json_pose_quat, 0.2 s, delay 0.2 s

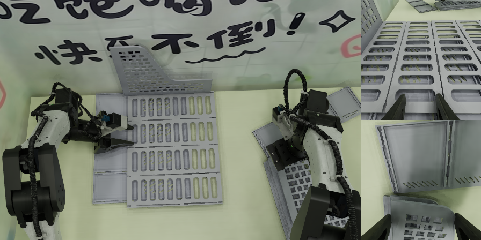R 335 -323 44, 4 -2 -100, 32 -95 3, 84. L 418 98 25, 0 -90 -44, -100 0 0, 40. Camera 56 -22 1050, 36 -2 -93, -5 -100 0
{"right": {"position": [0.335, -0.323, 0.044], "rotation": [0.011, 0.987, 0.161, 0.019], "gripper": 0.084}, "left": {"position": [0.418, 0.098, 0.025], "rotation": [0.375, 0.598, -0.601, 0.375], "gripper": 0.040}}

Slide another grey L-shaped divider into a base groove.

{"right": {"position": [0.341, -0.319, 0.118], "rotation": [0.007, 0.982, 0.160, 0.098], "gripper": 0.070}, "left": {"position": [0.416, 0.104, 0.010], "rotation": [0.360, 0.612, -0.611, 0.351]}}
